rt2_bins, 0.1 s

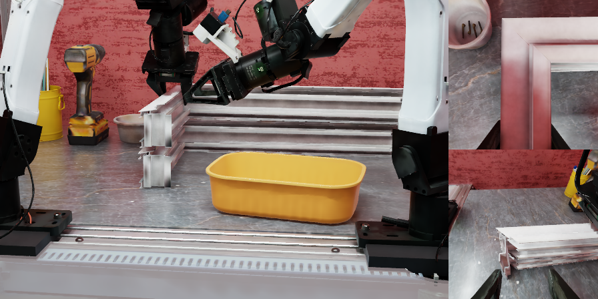R 260 52 168, 15 91 -38, 99 -14 6, 45. L 429 121 131, 46 1 -89, -4 -100 -2, 37. Camera -870 -114 351, 96 10 -24, 10 -99 0

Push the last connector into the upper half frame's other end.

0 128 129 127 128 128 128 128 128 128 128 128 128 128 255
